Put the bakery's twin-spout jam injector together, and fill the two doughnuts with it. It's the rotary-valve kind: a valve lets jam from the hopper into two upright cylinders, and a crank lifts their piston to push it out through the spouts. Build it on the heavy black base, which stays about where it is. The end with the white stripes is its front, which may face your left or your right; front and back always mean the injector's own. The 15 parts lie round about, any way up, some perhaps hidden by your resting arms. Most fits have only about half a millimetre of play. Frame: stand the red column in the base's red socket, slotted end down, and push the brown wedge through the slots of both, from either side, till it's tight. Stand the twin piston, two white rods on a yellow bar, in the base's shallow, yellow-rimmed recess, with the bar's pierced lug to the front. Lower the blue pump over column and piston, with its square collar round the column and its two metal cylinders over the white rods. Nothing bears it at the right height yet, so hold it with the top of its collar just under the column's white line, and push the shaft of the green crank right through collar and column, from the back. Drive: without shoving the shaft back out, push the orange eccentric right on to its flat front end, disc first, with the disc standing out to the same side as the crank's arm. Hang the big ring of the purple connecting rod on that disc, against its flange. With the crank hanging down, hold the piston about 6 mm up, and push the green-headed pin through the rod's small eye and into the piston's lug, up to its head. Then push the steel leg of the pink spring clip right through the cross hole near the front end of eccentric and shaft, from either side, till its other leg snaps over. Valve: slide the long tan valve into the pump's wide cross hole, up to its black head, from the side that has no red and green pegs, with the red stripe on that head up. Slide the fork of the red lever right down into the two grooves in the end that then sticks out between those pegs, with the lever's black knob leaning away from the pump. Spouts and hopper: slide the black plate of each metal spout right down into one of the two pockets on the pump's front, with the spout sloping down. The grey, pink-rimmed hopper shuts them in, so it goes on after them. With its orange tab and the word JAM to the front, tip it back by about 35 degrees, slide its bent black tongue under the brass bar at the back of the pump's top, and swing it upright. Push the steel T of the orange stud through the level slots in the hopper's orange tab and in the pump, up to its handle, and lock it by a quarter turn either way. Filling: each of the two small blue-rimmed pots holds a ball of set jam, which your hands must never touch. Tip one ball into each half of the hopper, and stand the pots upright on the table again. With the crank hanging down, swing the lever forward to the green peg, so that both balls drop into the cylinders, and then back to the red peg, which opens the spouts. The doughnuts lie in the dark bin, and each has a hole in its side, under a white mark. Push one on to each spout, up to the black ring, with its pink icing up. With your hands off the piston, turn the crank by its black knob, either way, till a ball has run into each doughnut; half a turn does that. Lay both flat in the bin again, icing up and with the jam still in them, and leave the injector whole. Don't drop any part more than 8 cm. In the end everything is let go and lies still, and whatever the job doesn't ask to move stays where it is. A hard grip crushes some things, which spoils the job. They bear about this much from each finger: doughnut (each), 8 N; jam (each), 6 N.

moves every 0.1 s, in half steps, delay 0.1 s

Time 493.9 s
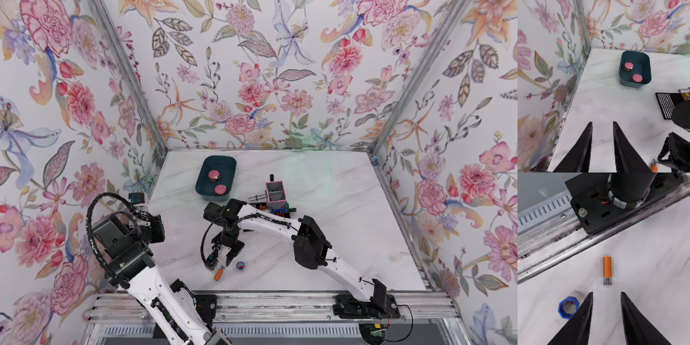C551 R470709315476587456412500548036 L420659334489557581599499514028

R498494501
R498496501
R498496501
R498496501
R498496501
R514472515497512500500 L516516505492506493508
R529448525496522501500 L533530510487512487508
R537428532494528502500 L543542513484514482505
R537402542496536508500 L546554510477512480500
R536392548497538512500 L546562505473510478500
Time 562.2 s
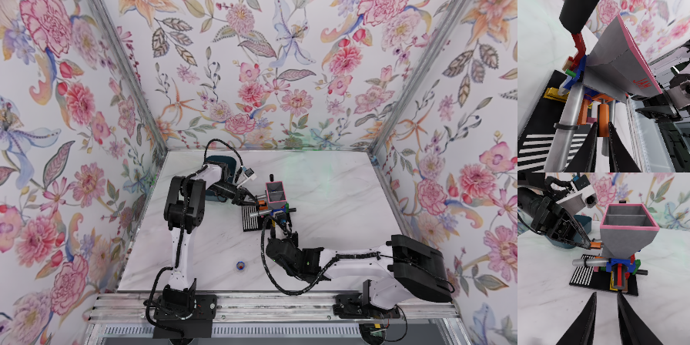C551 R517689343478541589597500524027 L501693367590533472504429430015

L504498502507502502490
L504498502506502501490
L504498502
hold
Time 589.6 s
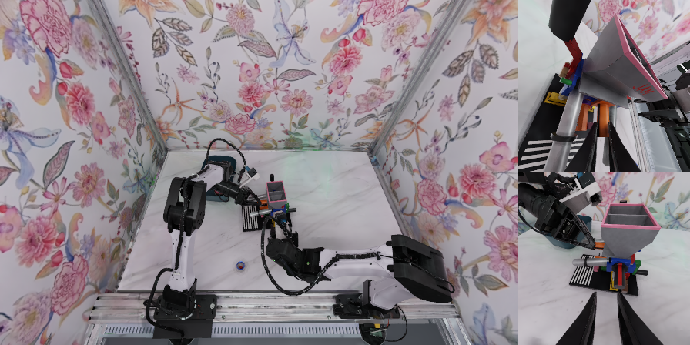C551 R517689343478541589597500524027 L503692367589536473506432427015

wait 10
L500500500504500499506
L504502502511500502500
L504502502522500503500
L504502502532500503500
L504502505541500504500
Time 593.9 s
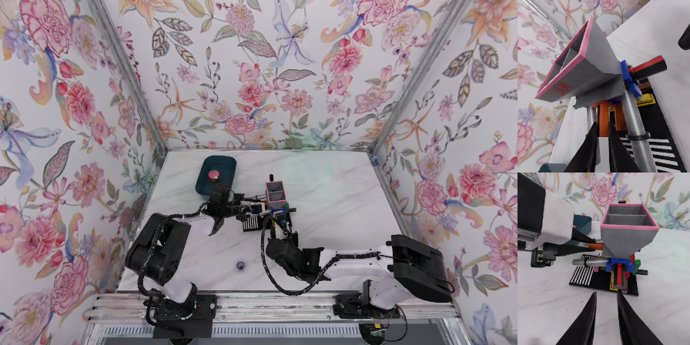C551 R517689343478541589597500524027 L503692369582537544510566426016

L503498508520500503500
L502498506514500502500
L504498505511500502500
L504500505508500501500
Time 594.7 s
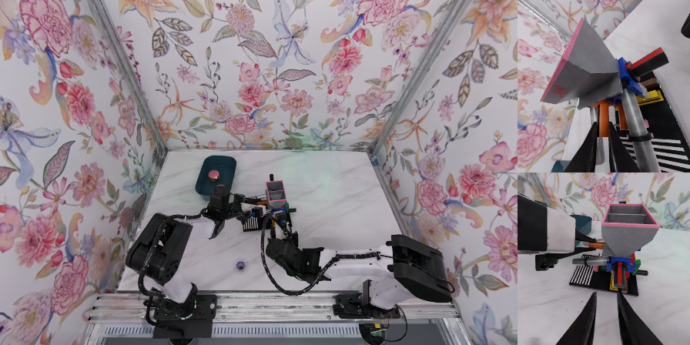C551 R517689343478541589597500524027 L503692369581534548510573432016

hold
hold
hold
L500500500500500500514
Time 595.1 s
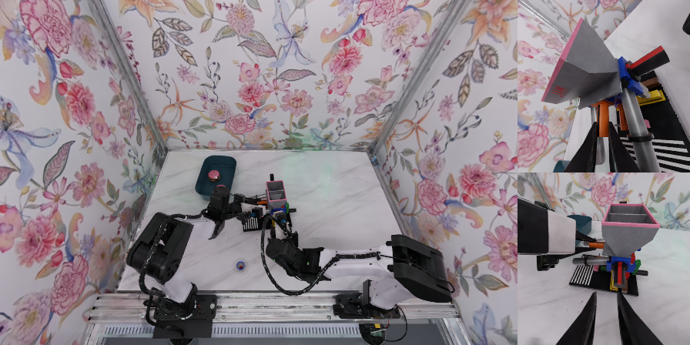C551 R517689343478541589597500524027 L503692370581534548510573433016

L497502502500500500513
L489496498500500500509
L478488494
L470484487
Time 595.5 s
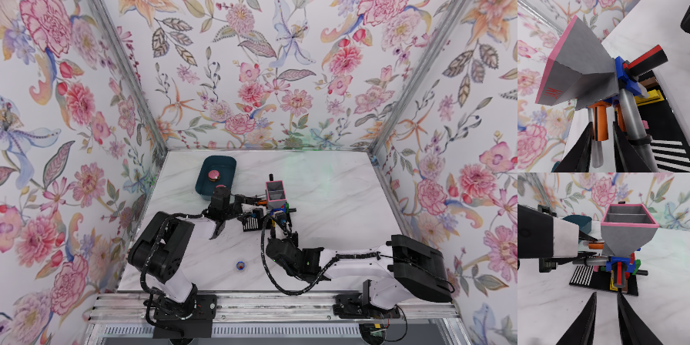C551 R517689343478541589597500524027 L503693369581535548509573432028

L467480483
L468476481
L474472482
L478472484
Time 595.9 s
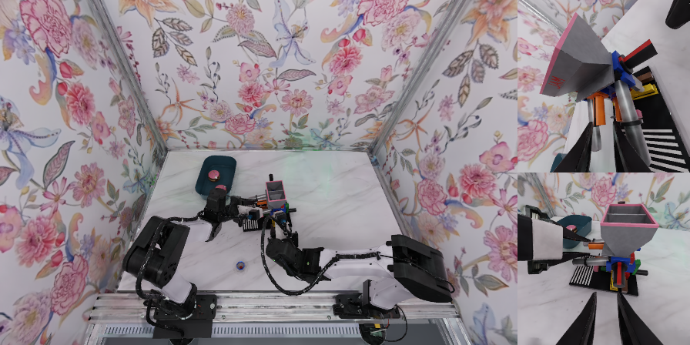C551 R517689343478541589597500524027 L499692367580536549509573432028

L479474486
L479476486
L479476486
L482478486
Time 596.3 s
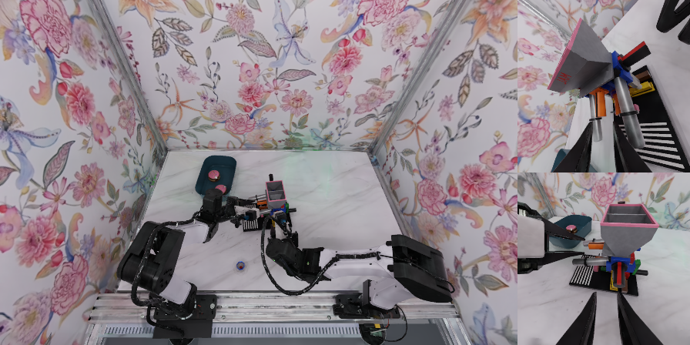C551 R517689343478541589597500524027 L496691366580536549509573432028

L487478490
L491480492
L494482495
L494480495
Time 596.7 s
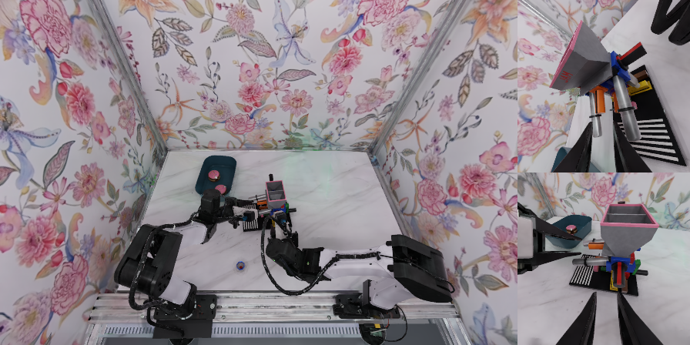C551 R517689343478541589597500524027 L496691365580536548509572432028

L494480495
L496482495
L498490497
hold
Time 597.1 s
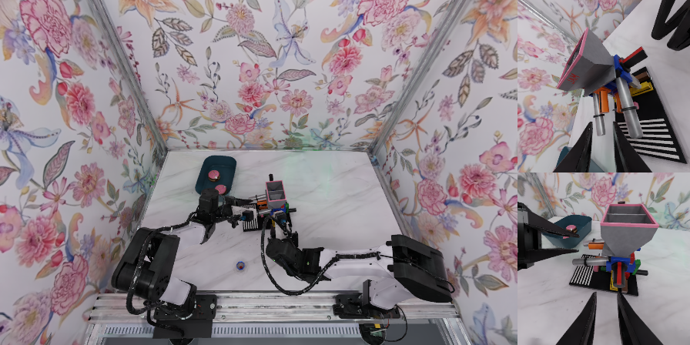C551 R517689343478541589597500524027 L495688365581534548509574433028

hold
hold
hold
R522482503493494498500 L502496486496500501500
R545462506488488497500 L501492472492502499500
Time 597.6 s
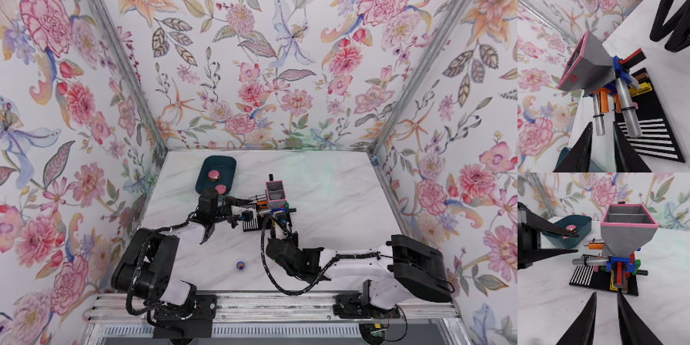C551 R517689343477541588597500525027 L495689364581534547509573432028

R548458504486486498500 L501492469492502499500
R560462500482482496500 L508494458484504499521
R564484489477474490500 L519502445477504500521
R569498482475472484500 L525504438473504501511
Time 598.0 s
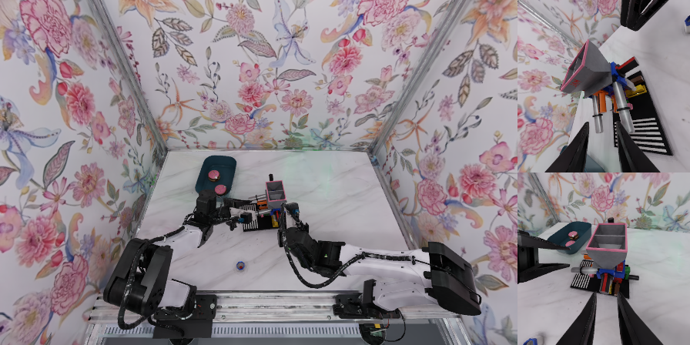C551 R526678345471544585595506530027 L495686359582535545508571430048

R576498477475472487500 L527506427466504501500
R574504471475470487500 L525512423461502505500
R573514470473470485500 L522516420459500506500
R575520470473470485500 L523522417456500508500
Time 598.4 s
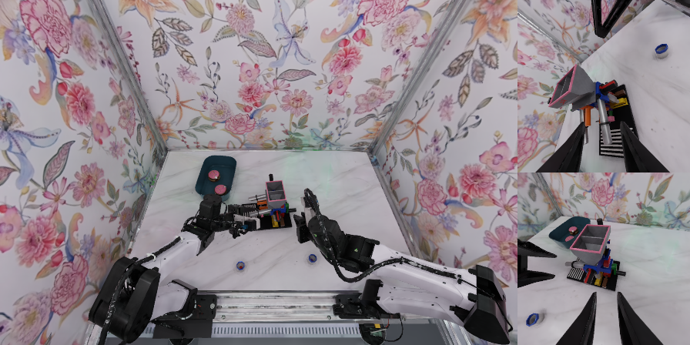C551 R540673345465551579593508536027 L501684346585540535503562422048

R574524469472470486500 L524526419454500510500
R569524468474472489500 L521528426456500511500
R561524474477472493500 L532528433457500513500
R554520482480472493500 L544522439457502513500
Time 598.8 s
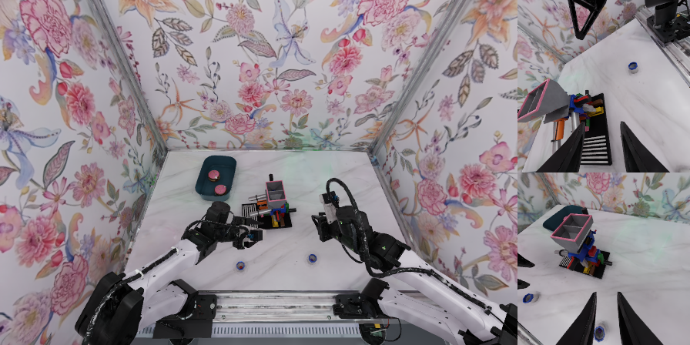C551 R555673344464560572591508540027 L505687333585549522497546411048

R543518487484472495500 L548514454463502511500
R534510495490470497500 L560512477470500507500
R528498504497470500500 L571516494474498505500
R528492511501470502500 L583520500475498504500
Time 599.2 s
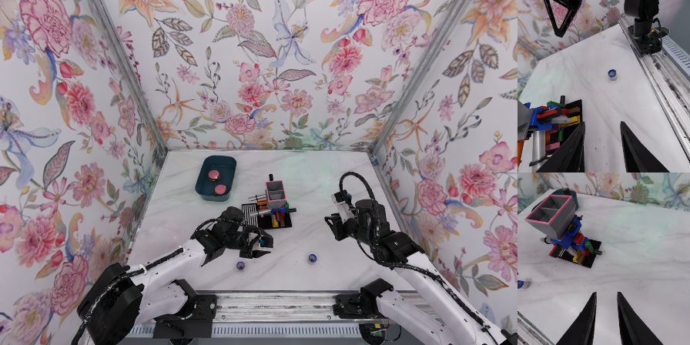C551 R566677345463566565590508542027 L513692324582557507489528405048

R532490519508470501500 L588518510482496496500
R531490521513466500500 L593516520487494490500
R530490523516464501500 L593516522490494487500
R525486519521464501500 L593522522489492486500
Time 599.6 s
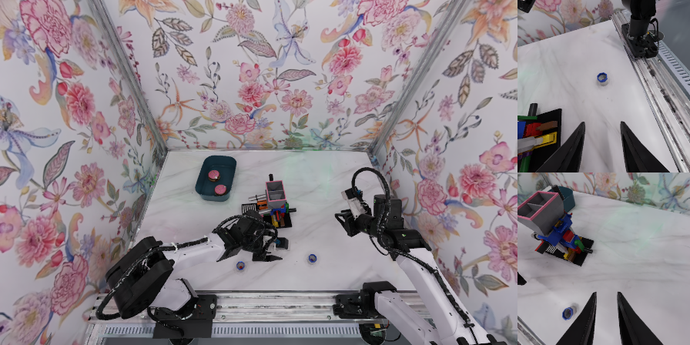C551 R576678349461566564588507547027 L524700322580560498486514402048

R517480515526464501500 L586520520489490483500
R510476513527466502500 L577516519491490482500
R503474510527470502500 L568510516494490482500
R493480508520474503500 L555494519498492484500
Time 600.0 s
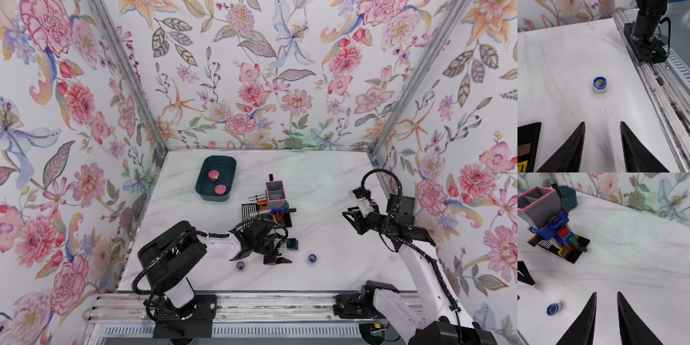C551 R582679352456562565583502555027 L533708322581558494489506401048

R485482504515480503500 L548492516499492486500
R484484502511484504500 L542494516499490486500
R487484500506488505500 L537502509496492488500
R490488500505492506500 L533506507496492491500
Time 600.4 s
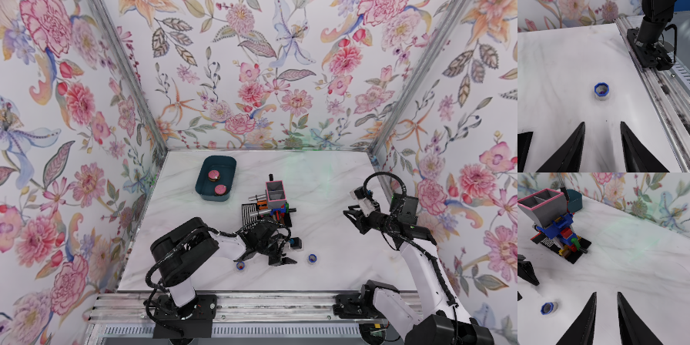C551 R581678352452559565580499560027 L537710322584555494491503400048

R490488500505492506500 L530506507497492492500
R491488502504494505500 L528506507498494491500
R494492502 L526510505497494492500
R497492502 L525510506497494492500
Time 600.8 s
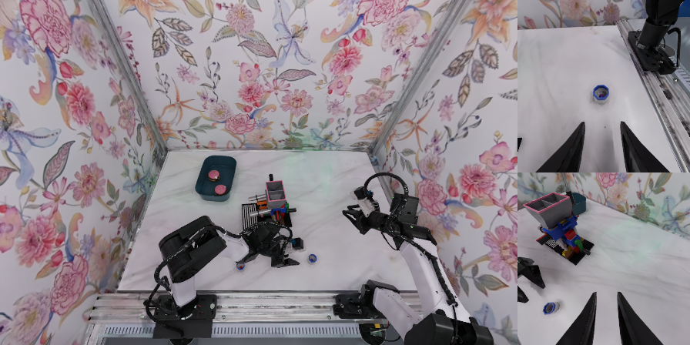C551 R580677352449557564578500562027 L539712322585553494493500400048

R498494501 L521506504498494494500
R501496502 L518502504501496494500
L516498505501496494500
L514500505
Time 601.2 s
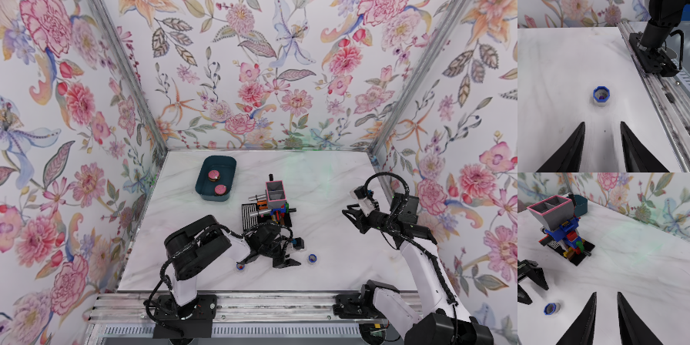C551 R580676352448557564578500563027 L540712322586551494494499400048

L512504503
L511504504
L508504504
L506500505
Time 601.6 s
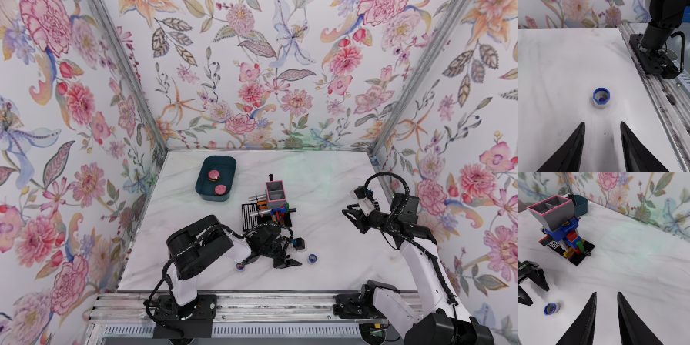C551 R580676352448557564578500563027 L540713322586551494495498400048

L506496505
L505496504
L504498502
hold
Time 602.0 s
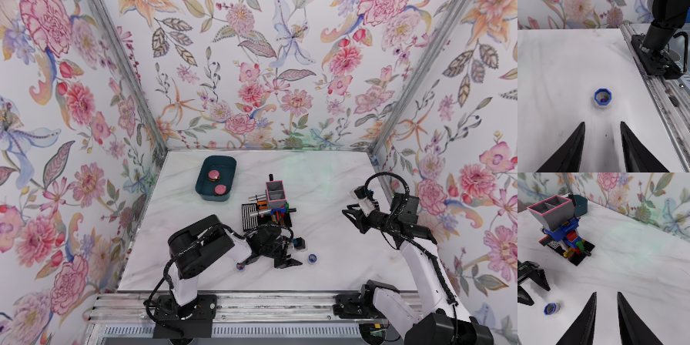C551 R580676352448557564578500563027 L541713322586550496496499400048

hold
hold
hold
hold
hold
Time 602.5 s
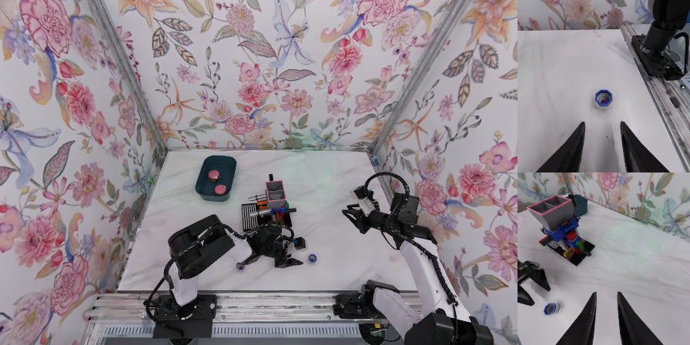C551 R580676352448557564578500563027 L541713322586550496496499400048

hold
L516510498
L533518497
L532518499
L530516500502500499500
L525510503
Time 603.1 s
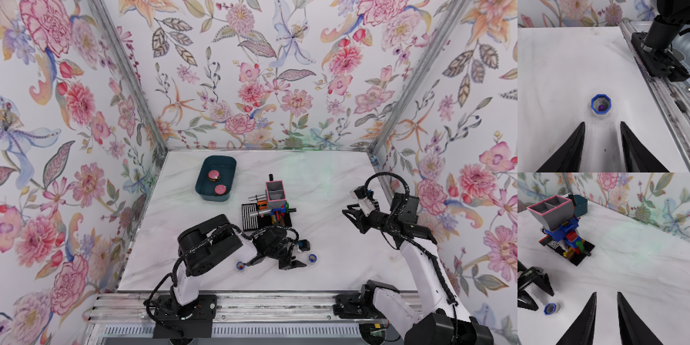C551 R580676352448557564578500563027 L546716321586551494494499400048

L528508504
L525508503
L518506504
L515506503
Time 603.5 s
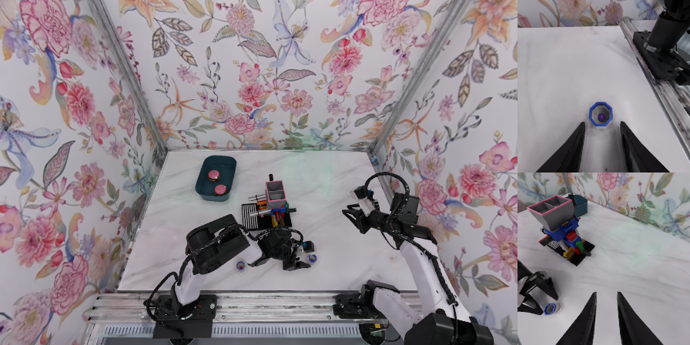C551 R580676352448557564578500563027 L550718321586551494494499400048

L515506503
L517506502
L517506502
L510504503
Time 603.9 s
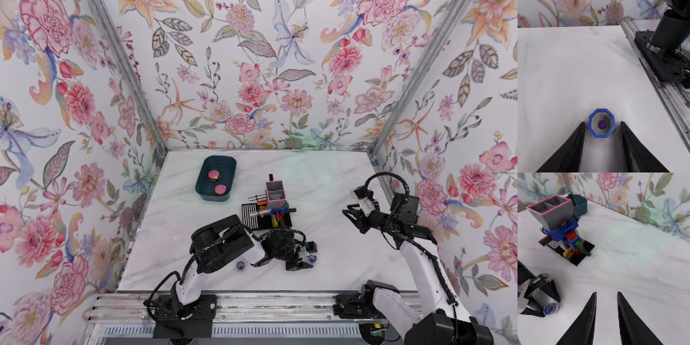C551 R580676352449557564578500563027 L553719321586550495494500400048

L504502502
hold
hold
L498500504499500498460
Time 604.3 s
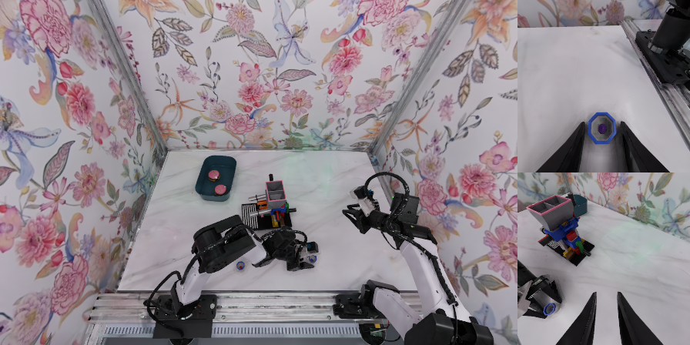C551 R580676352449557564578500563027 L553719321586550495494500400048

L498502507499498498460
L496492505500500500471
L495480504500500500473
L485464504500500500472
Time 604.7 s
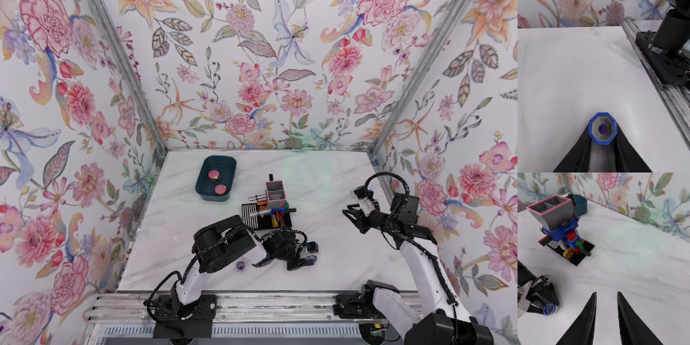C551 R580676352449557564578500563027 L553719321586550495494500400028

L477448503500500500472
L478450501
L480466500
L480492497
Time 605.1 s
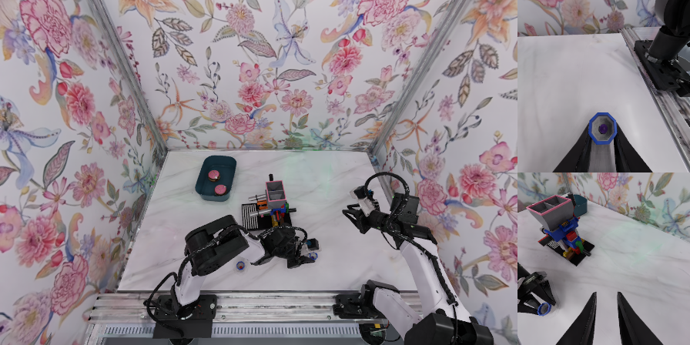C551 R580676352449557564578500563027 L553712322588548496495501400028

L478506494495502506490
L485500497
L494490499
L500488500
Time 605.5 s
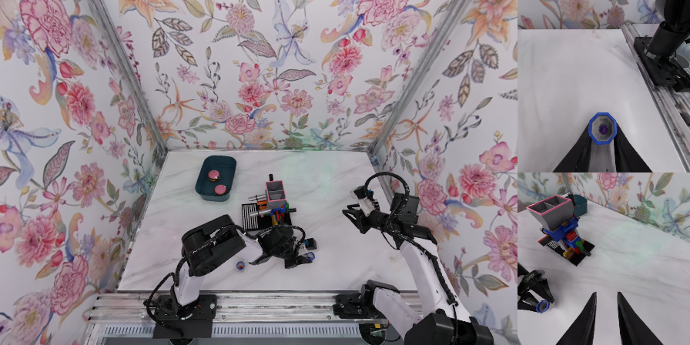C551 R580676352449557564578500563027 L550714322586551495495498400028

L502492499
hold
hold
hold
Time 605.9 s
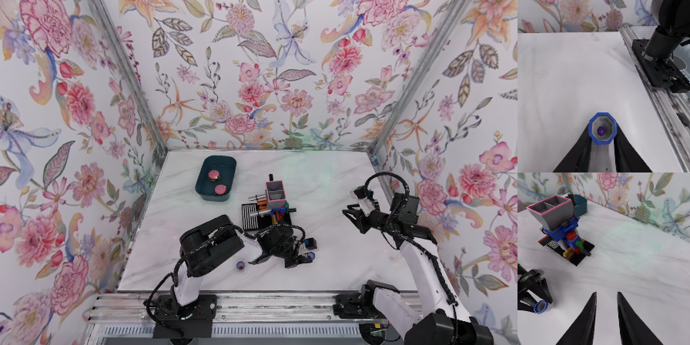C551 R580676352449557564578500563027 L550713321586550494494499400028

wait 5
L505472524491488502490
L511442544484476505490
L512412562475464507490
L515392572472456506490
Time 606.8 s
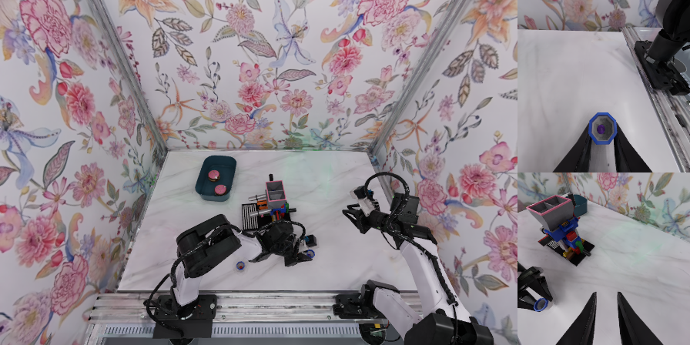C551 R580676352449557564578500563027 L551706325586551498501494400028

L501402567466454508490
L489422561461452515490
L477438555458450517490
L473440553459450516490
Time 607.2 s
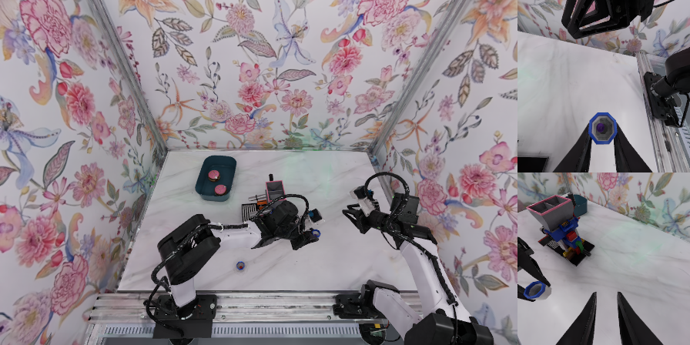C551 R580676352449557564578500563027 L552689335585552508521481404028

L468438550460448513490
L465436549461448512490
L461438548462448509490
L457442546463448508490
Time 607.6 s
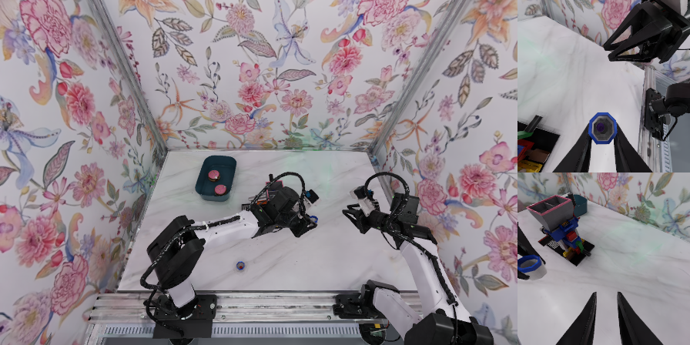C551 R580676352449557564578500563027 L548678342580557518542467415028

L454448542463446508490
L453452541465446507490
L455456540465446507490
L452460539468446507490
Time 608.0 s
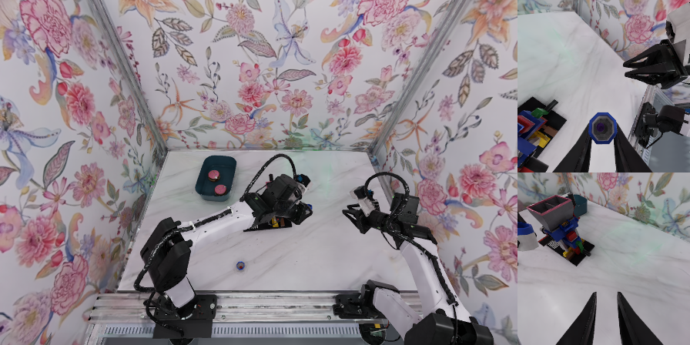C551 R580676352449557564578500563027 L543669348574562526560456433028

L450464540469446506490
L450470540469446506490
L450478540471444505490
L452482542471444505490
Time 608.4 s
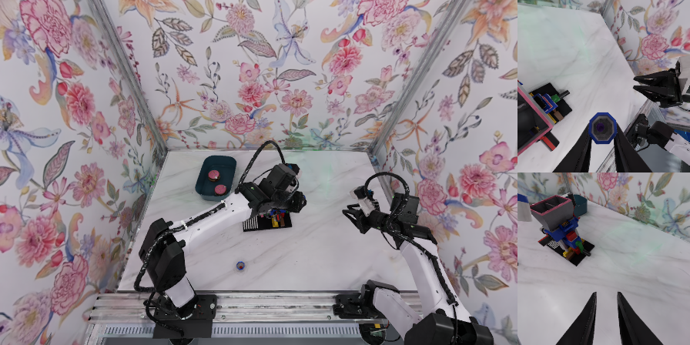C551 R580676352449557564578500563027 L537663353566567534574449456028

L454494542471444505490
L457502546471444505490
L462516549472444506490
L465530549472444509490
